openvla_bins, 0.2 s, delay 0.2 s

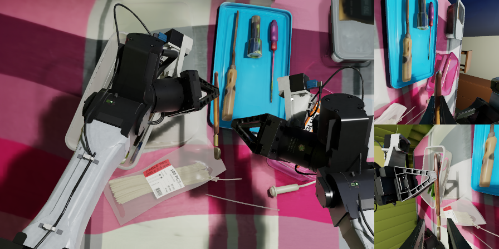R 98 3 687, -74 -29 60, 58 16 80, 32. L 47 -60 725, 80 -9 60, 58 -14 -80, 8. Camera 861, 0 -15 -99

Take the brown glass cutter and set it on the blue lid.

128 128 128 128 128 128 87 128 128 129 128 128 128 0
